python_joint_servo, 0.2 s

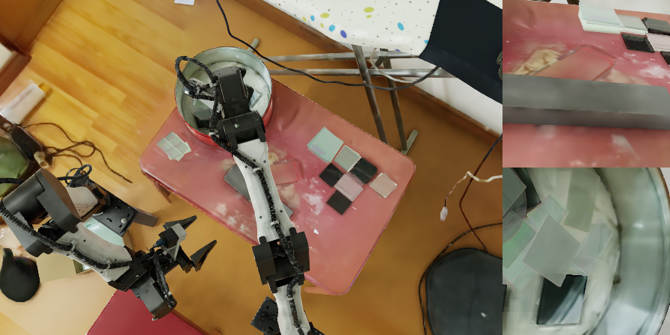R joints 49 131 126 -45 3 -55, 401 135 174, 46 46 -76, 83 8 55, 45. L joints -106 97 37 -12 -80 -85, 90 17 98, 93 -32 -17, -28 -93 23, 78. Camera 112 -111 1038, 18 12 -98, 54 -84 0
right.servo_j([0.853, 2.285, 2.199, -0.782, 0.044, -0.964])
right.gripper.move(0.045)
left.servo_j([-1.842, 1.693, 0.640, -0.206, -1.390, -1.487])
left.gripper.move(0.078)

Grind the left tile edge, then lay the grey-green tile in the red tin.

right.servo_j([0.853, 2.279, 2.195, -0.772, 0.044, -0.964])
